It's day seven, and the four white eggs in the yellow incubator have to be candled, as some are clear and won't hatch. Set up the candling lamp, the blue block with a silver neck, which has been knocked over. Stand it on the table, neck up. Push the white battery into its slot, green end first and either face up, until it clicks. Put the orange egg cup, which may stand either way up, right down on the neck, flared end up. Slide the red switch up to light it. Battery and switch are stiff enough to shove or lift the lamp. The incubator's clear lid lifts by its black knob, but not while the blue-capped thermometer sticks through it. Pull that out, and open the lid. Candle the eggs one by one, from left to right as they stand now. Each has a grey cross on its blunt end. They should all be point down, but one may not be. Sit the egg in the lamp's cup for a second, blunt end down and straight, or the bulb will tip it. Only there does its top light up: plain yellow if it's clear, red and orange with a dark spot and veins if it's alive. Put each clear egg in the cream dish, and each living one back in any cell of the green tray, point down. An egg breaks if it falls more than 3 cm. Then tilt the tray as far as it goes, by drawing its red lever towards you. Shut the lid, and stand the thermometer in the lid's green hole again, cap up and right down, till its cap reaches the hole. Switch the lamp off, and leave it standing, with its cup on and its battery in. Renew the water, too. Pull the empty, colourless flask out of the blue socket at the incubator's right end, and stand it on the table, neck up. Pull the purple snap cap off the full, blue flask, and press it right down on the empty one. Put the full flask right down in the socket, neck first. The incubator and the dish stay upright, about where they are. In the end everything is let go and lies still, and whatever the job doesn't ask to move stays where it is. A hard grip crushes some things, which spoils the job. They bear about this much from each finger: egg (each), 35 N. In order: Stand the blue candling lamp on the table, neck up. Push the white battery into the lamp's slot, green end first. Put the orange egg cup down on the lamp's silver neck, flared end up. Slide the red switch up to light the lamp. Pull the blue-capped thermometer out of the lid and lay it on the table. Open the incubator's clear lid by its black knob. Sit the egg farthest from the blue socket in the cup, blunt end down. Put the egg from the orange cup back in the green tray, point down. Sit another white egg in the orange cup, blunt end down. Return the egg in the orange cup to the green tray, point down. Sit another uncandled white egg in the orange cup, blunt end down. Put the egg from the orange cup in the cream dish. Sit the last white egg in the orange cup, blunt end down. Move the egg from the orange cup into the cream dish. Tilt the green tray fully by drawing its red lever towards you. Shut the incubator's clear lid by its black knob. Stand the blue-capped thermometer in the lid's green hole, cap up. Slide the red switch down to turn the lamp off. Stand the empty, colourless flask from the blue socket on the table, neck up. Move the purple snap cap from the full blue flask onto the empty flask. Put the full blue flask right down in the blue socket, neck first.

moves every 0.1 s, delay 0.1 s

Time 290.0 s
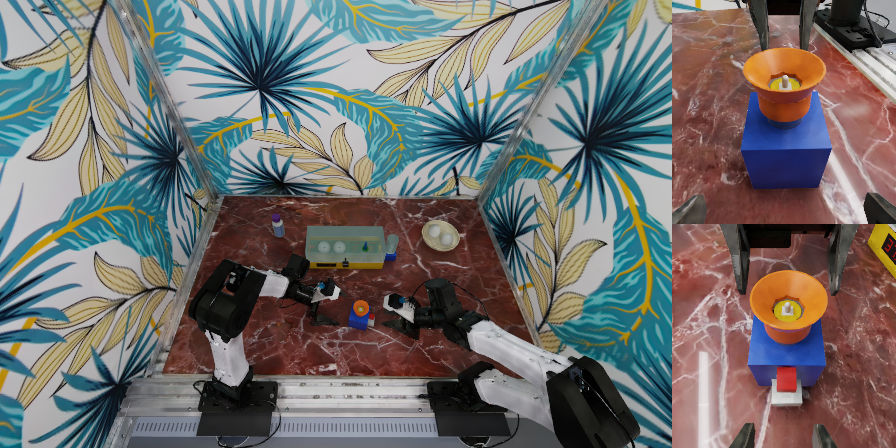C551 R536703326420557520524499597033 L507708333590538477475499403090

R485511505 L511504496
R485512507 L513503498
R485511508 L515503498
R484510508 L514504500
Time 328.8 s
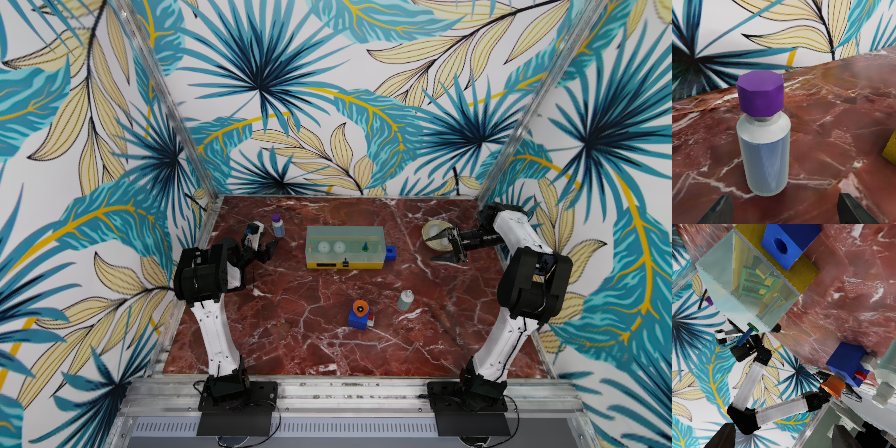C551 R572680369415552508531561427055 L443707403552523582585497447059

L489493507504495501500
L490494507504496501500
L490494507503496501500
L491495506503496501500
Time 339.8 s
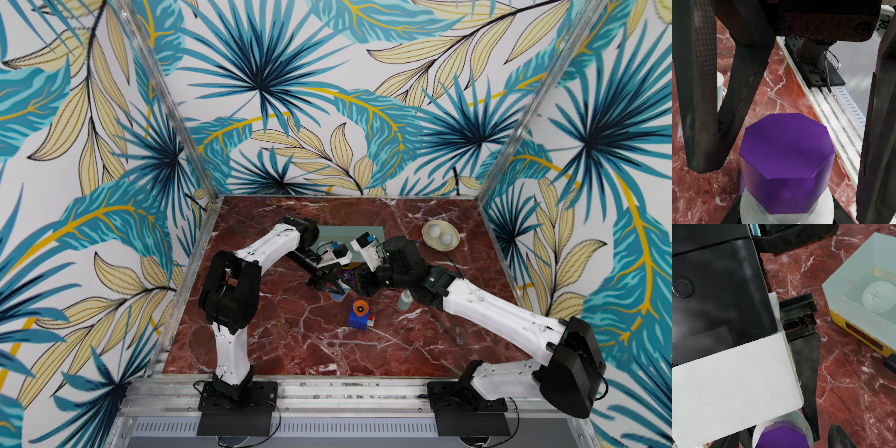C551 R509671343424556533560539570051 L509681338578544456468468411040

hold
R501500500500500500492
R501500500500500500492
R501500500500500500484
R501500500500500500484
R501500500500500500484
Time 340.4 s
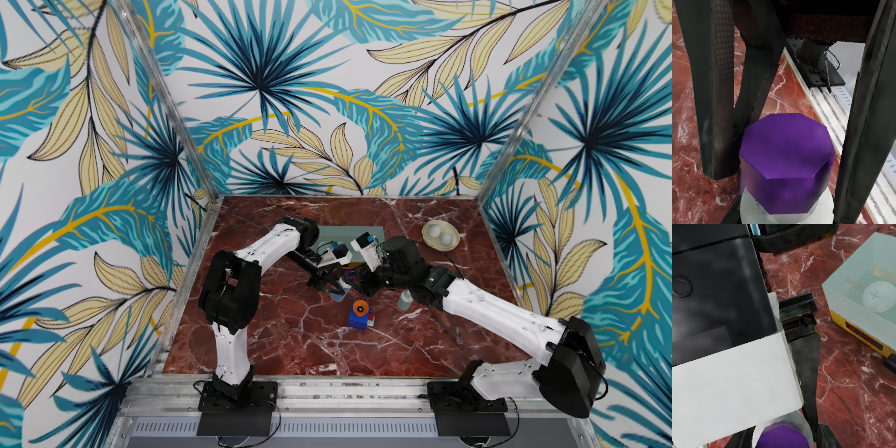C551 R509670343424556533560539570030 L509681338578545456468468411040

R501500500500500500484
R501501500500500500492
R501501500500500500492
R500501500500500500492
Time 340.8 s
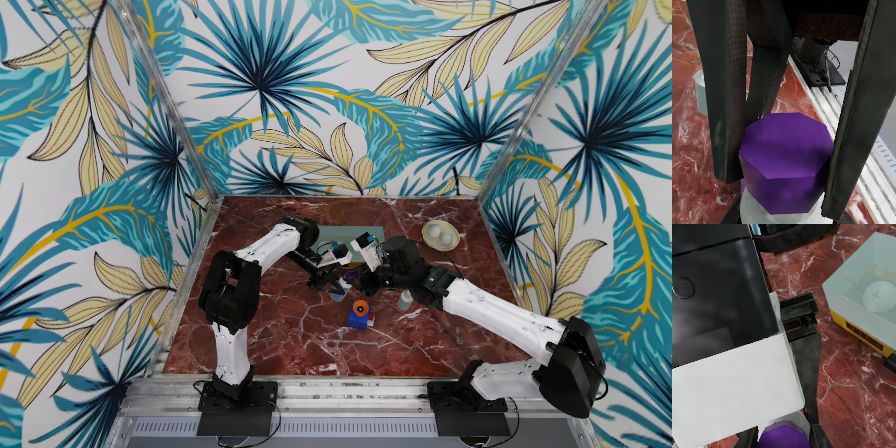C551 R509671343424556533560539570030 L509681338578545456468469411040

R500500499
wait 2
R503496502 L498502501
R505492503 L497504501
R506488503 L496506500
R507484503 L496508500
R506485503 L496508500
R507482504 L494510500
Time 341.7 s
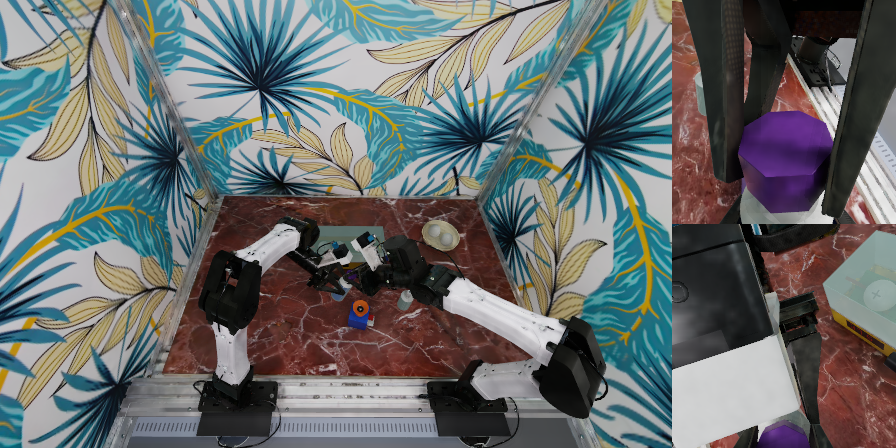C551 R509670343424557532559540570030 L509681338578544456467470411040

R507481504 L492513499
R508480505 L491515499498499502490
R508478505 L490517498498499504490
R509477506 L489519498498499505490
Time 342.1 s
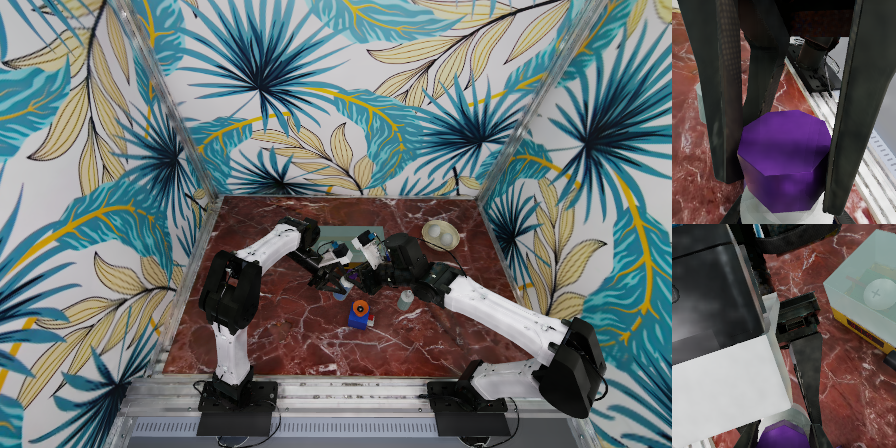C551 R510669343424557531559541570030 L510680338580541456466471411040

R509475506503501500490 L487521498498499506490
R508476507504501501490 L487521499499499506490
R505480504503500501490 L490515499499499504490
R502485500503499501490 L495510498
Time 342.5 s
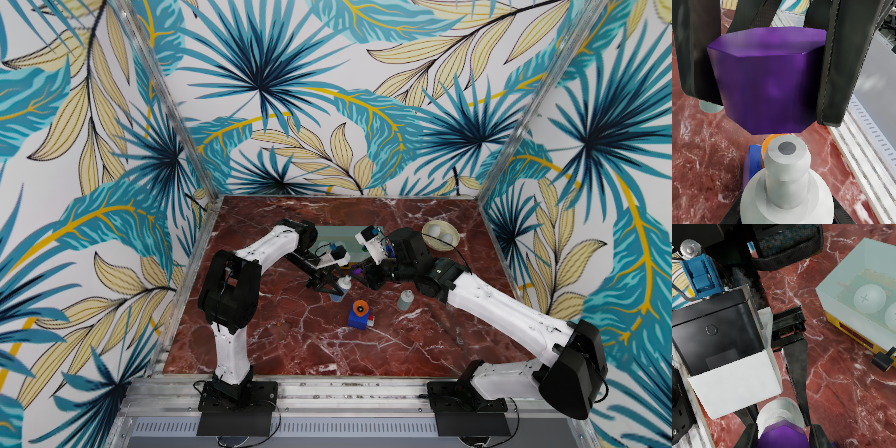C551 R512666345425558533561540569030 L508683338579545457468470410040

R501486500503499501490 L497508497
R500485500503499501490 L497507497
R499485501503499501490 L497507497
R499486501503499502490 L497505497
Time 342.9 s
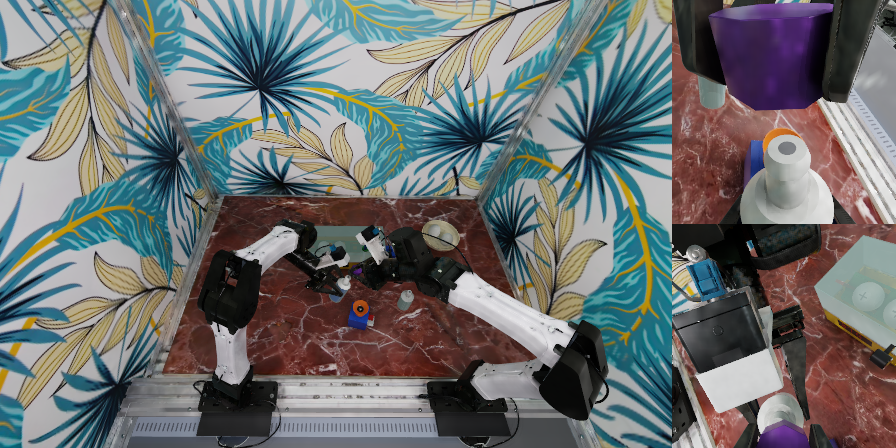C551 R512665345425558532561540569030 L507684338578545457468469410040

R500490500 L498504499
R501497499 L499502500
hold
hold
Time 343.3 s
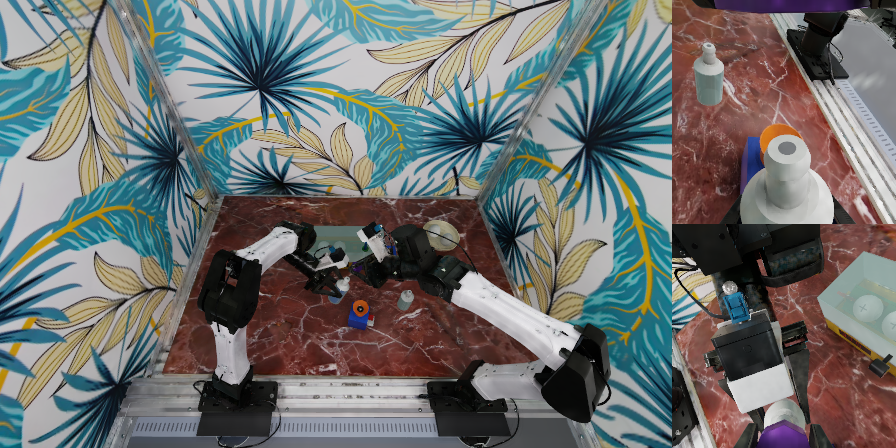C551 R512662345424556534560539570030 L507685337578545457468469410040

hold
hold
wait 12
R515502499502502496490 L502499501495498502490
R530503498504503492490 L503498503491496504490
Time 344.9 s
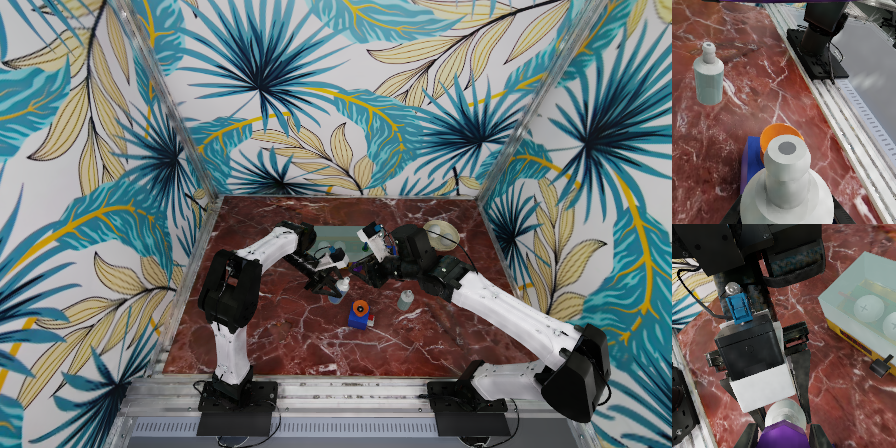C551 R513662345424556533560539570030 L507685337578545457468469410040

R543503496505504489490 L505496504487494506490
R549505495506504487490 L506493506485493507490
R550511494506504486490 L507490507484492507490
R549519493505504484490 L507489507483492507490
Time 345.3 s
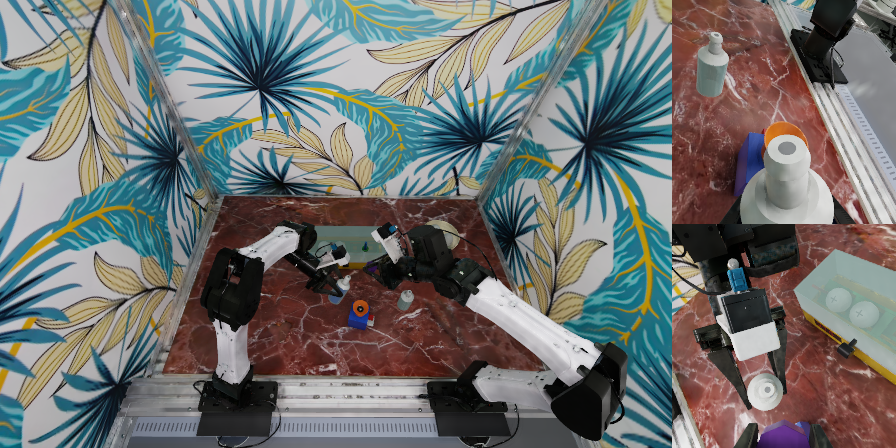C551 R526661344430559540566530569030 L507686339578545456476457413040

R548525493505504484490 L508490506482491507490
R546527493505503485490 L508490506482491507490
R545528494505503485490 L508489505482491506490
R542530495505503486490 L509488507483491506490
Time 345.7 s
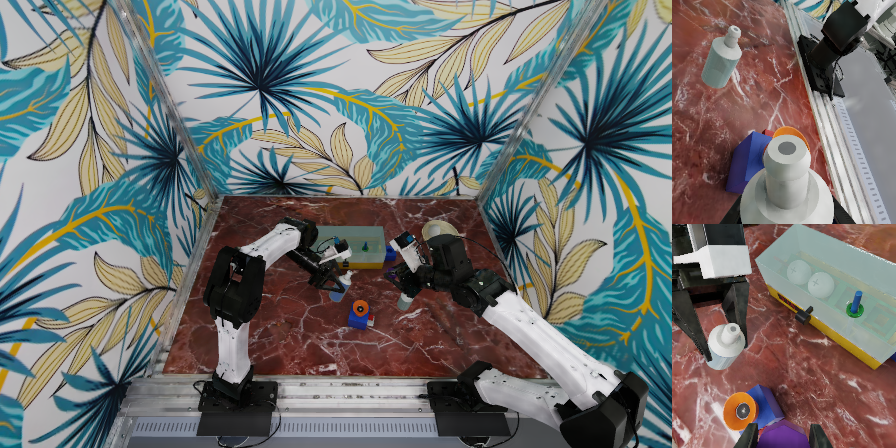C551 R540669343440566546572518567030 L508685341578545456488442419040

R539531496505502487490 L509488507483491505490
R538533496505502487490 L509487507482491505490
R533535499505502488490 L510487507480490506490
R528536502506501490490 L511486508478489506490
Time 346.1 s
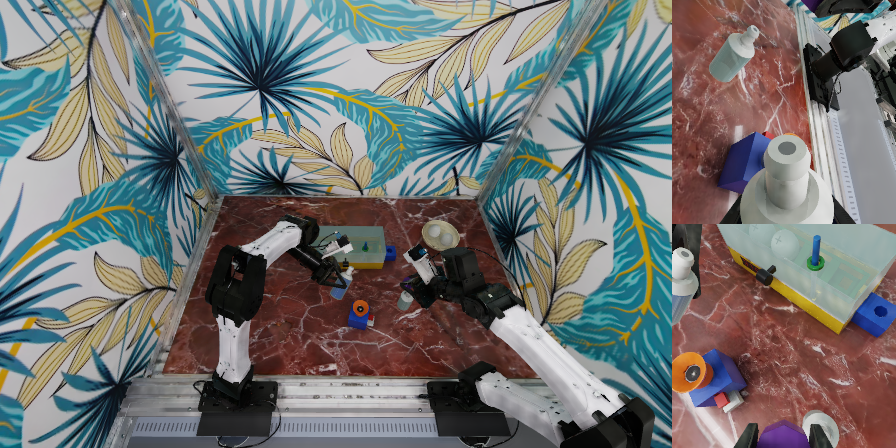C551 R552679341450571550576508565030 L509684344578544456499430428040

R518525505505500493490 L510486506482491504490
R509520509505500495490 L510485507481491505490
R501516513506499497490 L511485507480490505490
R500513511504500498490 L512484509477489507490
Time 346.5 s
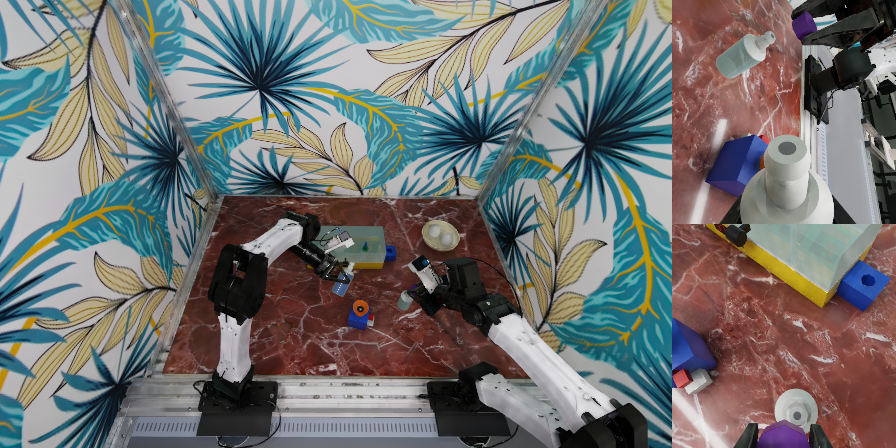C551 R557688342454572552576503565030 L511683346579543457512420442040

R501508507503500498490 L513484508476488507490
R501499506504501499490 L513484509475488507490
R501497505503501499490 L513485508475488508490
R502499503 L514485509475488508490
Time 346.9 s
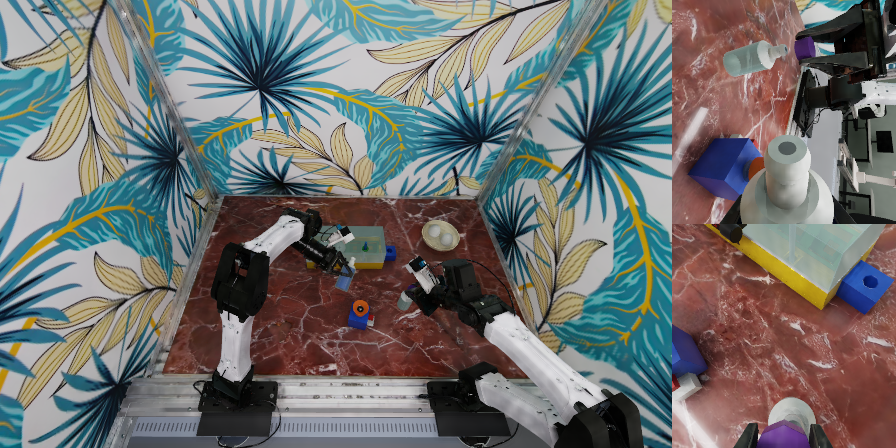C551 R556690343454571552576502565030 L512681349580542457526411462040

R502500502 L514485509475487508490
R502500502 L514484508474487508490
L514484509475487507490
L513486508482491504490
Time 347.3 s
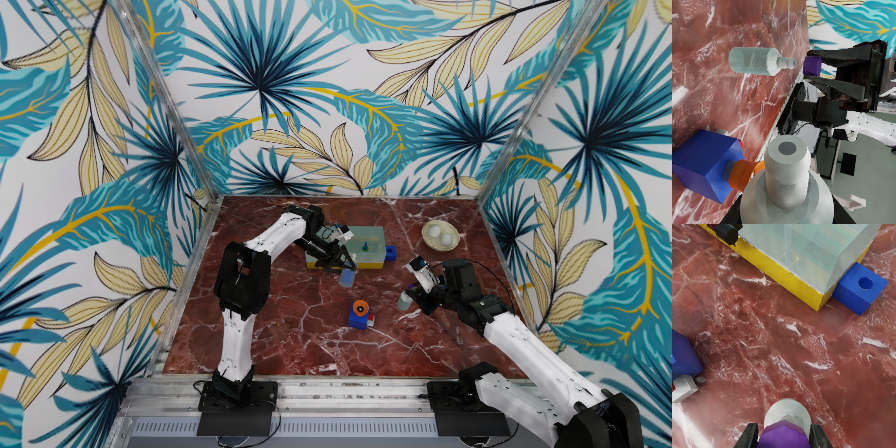C551 R557690343455572553576500565030 L514680352581541458540409489040

L512486507484492503490
L512487507485492503490
L512487507486493503490
L513486507485492503490
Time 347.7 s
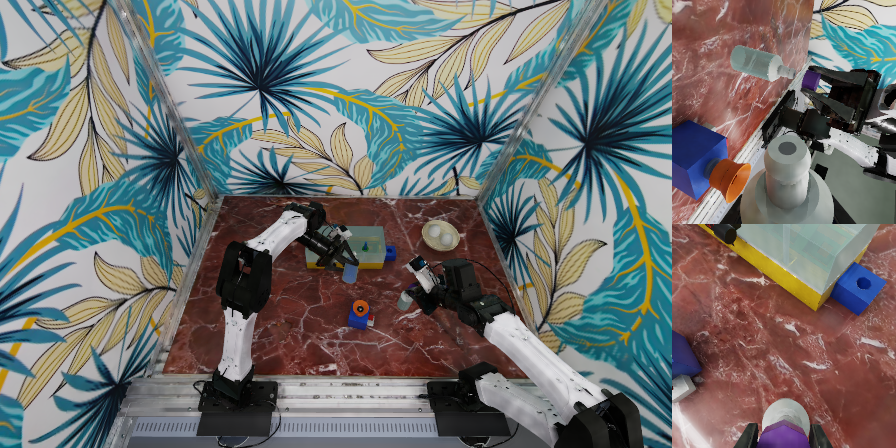C551 R557690344455572553576500564030 L515679354582540459546412506040

L513486508485492503490
L512486507485492503490
L511487505490495501490
L510488503494497499490
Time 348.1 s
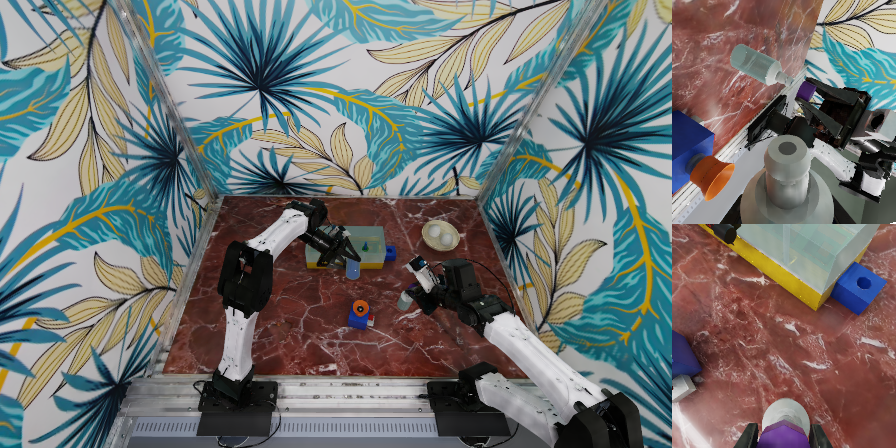C551 R557690344455572553576500564030 L517678356583539460550416522040

L509490502497499498490
L509490501499500497490
L508490501500500497490
L508490500501501496490
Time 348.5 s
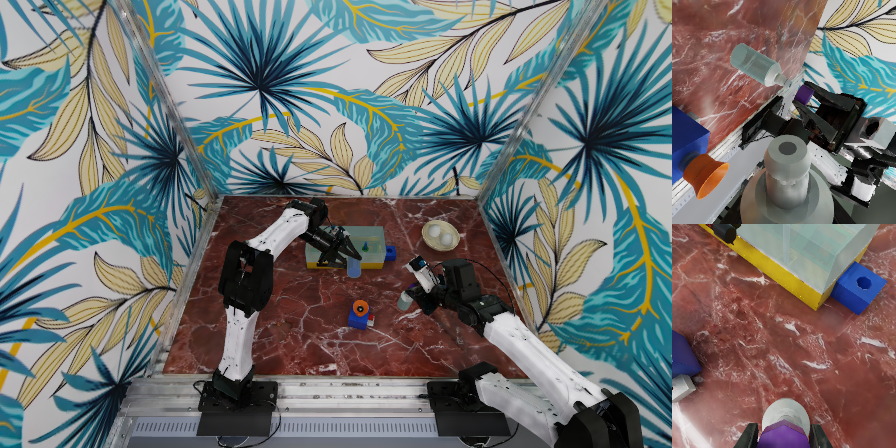C551 R557690344455572553576500564030 L517678356583539460551418526040

L507490501501501496490
L505492501501501497490
L502497501
hold
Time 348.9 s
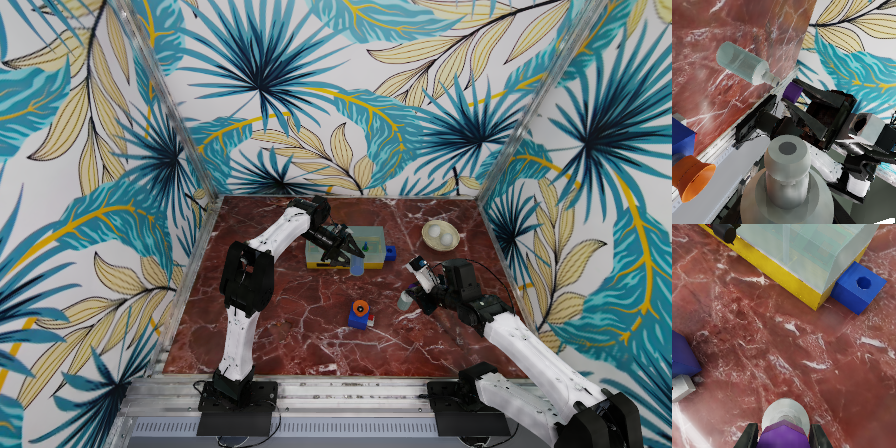C551 R557690344455572553576500564030 L519675356584537460548416524040

L499502500
L499502500
hold
hold
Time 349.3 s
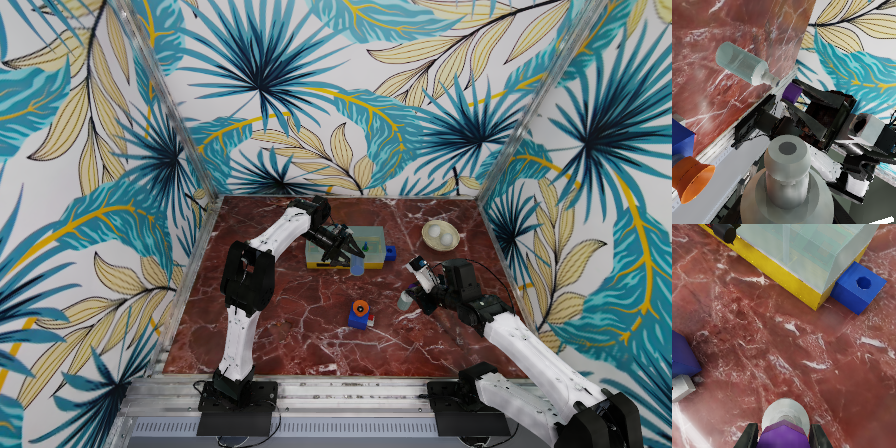C551 R557690344455572553576500564030 L519675356584536459548416525040

hold
hold
R499501501
R499503503
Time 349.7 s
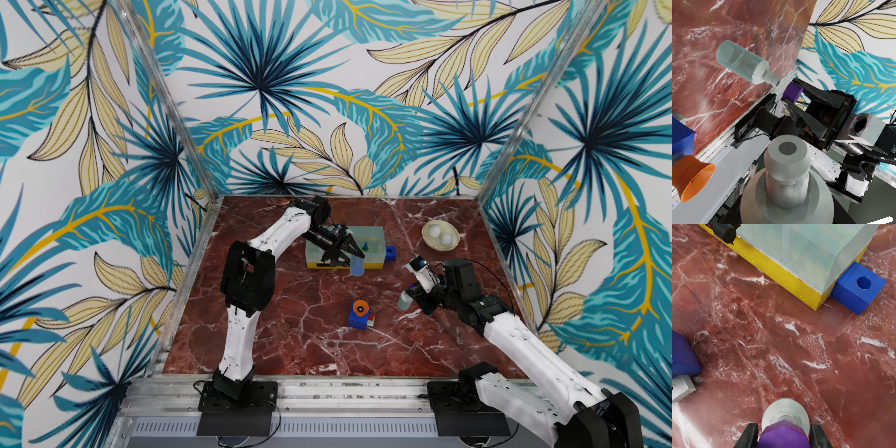C551 R557690344455572553576500564030 L519675356584536459549416525040

R498504504
R498504505
R498503503
R499501502
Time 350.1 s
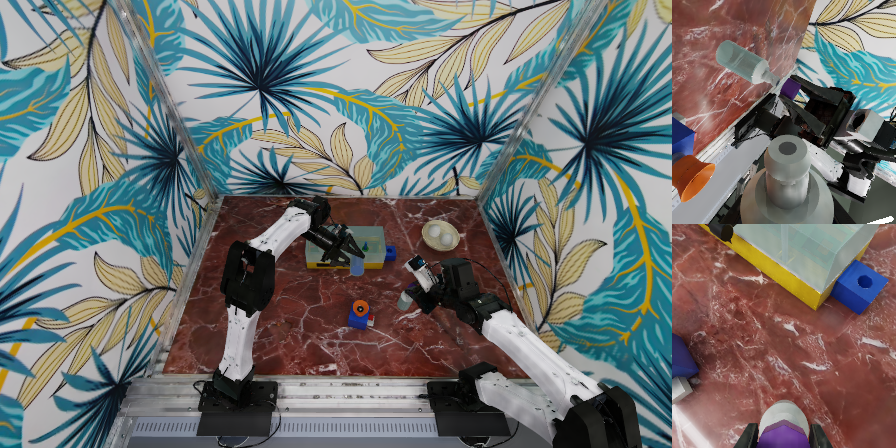C551 R557692345455572553577500564030 L519675356584536459549416525040

hold
hold
R500502499
R499502499
R499502499
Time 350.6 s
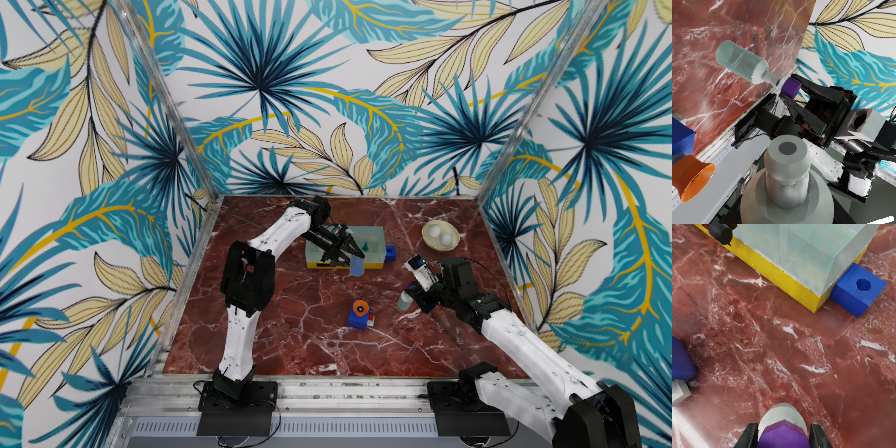C551 R556691345455572554577500564030 L519675356584536459549416525040

R500503499
R500503498
R500503498
R500502499
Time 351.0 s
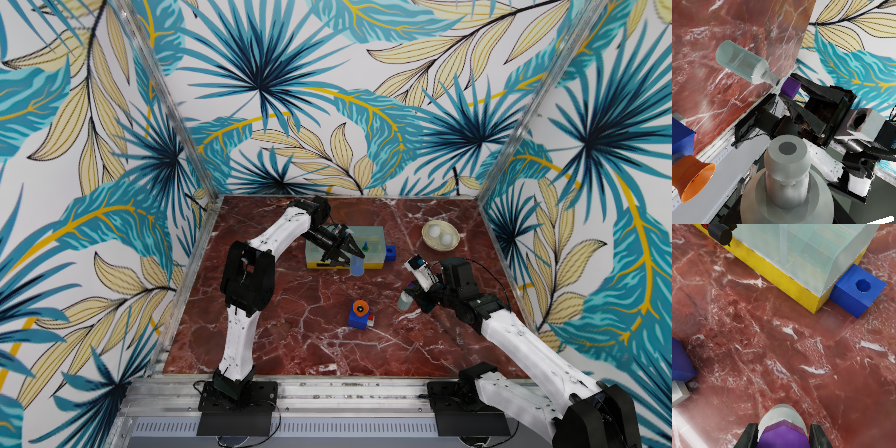C551 R556692345455572554577500564030 L519675356584536459549416525040

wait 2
R500502500
R499505500
R499506500
R500506500
